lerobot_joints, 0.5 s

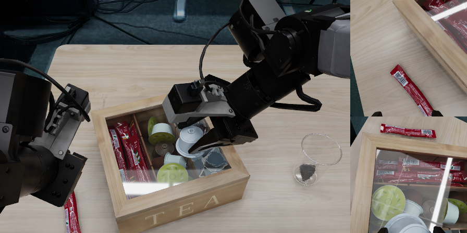R joints 26 90 69 -51 -38 -81, 255 15 152, -5 67 -74, 92 31 22, 43. L joints -10 42 38 -50 -6 16, 214 217 135, 58 2 -81, -32 -91 -25, 46. Camera -54 49 552, 66 -2 -75, -1 -100 1
{"right_j1.pos": 25.8, "right_j2.pos": 89.5, "right_j3.pos": 69.4, "right_j4.pos": -50.7, "right_j5.pos": -38.2, "right_j6.pos": -81.3, "right_grip.pos": 47, "left_j1.pos": -10.1, "left_j2.pos": 42.1, "left_j3.pos": 38.1, "left_j4.pos": -50.2, "left_j5.pos": -6.2, "left_j6.pos": 16.1, "left_grip.pos": 50}

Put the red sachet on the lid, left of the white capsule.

{"right_j1.pos": 26.6, "right_j2.pos": 87.9, "right_j3.pos": 63.6, "right_j4.pos": -39.4, "right_j5.pos": -38.2, "right_j6.pos": -77.9, "right_grip.pos": 42, "left_j1.pos": -6.2, "left_j2.pos": 63.2, "left_j3.pos": 47.1, "left_j4.pos": -60.0, "left_j5.pos": -5.3, "left_j6.pos": -21.9, "left_grip.pos": 50}
